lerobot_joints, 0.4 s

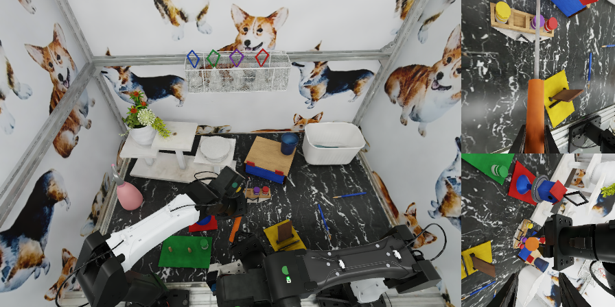R joints 96 94 92 -73 53 -32, 97 38 264, 77 24 -59, 48 39 79, 43. L joints -46 81 67 -45 6 -51, 231 33 176, 28 -45 -85, -3 -89 46, 16. Camera -129 67 884, 65 -1 -76, -3 -100 -1
{"right_j1.pos": 95.8, "right_j2.pos": 93.7, "right_j3.pos": 91.6, "right_j4.pos": -72.8, "right_j5.pos": 52.6, "right_j6.pos": -31.5, "right_grip.pos": 47, "left_j1.pos": -46.3, "left_j2.pos": 80.9, "left_j3.pos": 67.2, "left_j4.pos": -44.9, "left_j5.pos": 6.3, "left_j6.pos": -50.9, "left_grip.pos": 17}

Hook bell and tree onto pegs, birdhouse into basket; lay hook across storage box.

{"right_j1.pos": 95.8, "right_j2.pos": 93.7, "right_j3.pos": 91.6, "right_j4.pos": -72.8, "right_j5.pos": 52.6, "right_j6.pos": -31.5, "right_grip.pos": 46, "left_j1.pos": -45.8, "left_j2.pos": 83.1, "left_j3.pos": 70.7, "left_j4.pos": -46.6, "left_j5.pos": 6.3, "left_j6.pos": -50.4, "left_grip.pos": 0}
